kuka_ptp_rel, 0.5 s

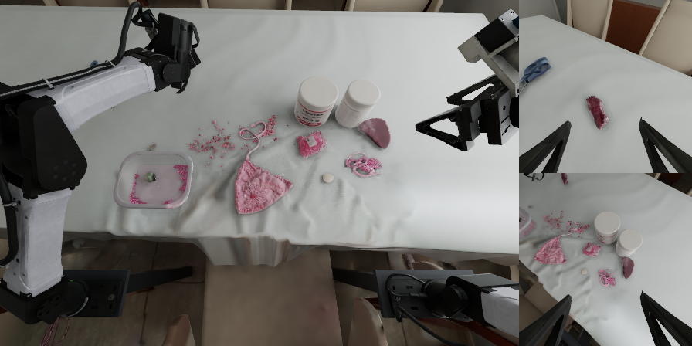R joints 4 73 77 -61 -20 -26, 305 -321 260, 49 38 -78, 60 -80 -1, 88. L joints -24 145 121 -18 -42 -37, 625 244 105, 79 39 -48, 49 -86 10, 90. Camera 80 -21 554, 37 1 -93, 0 -100 -1

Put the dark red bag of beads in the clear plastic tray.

R: GRIP(88.5)
L: PTP_REL {A1 0.20, A2 3.93, A3 4.27, A4 -1.72, A5 -0.17, A6 0.39}
L: GRIP(90.8)
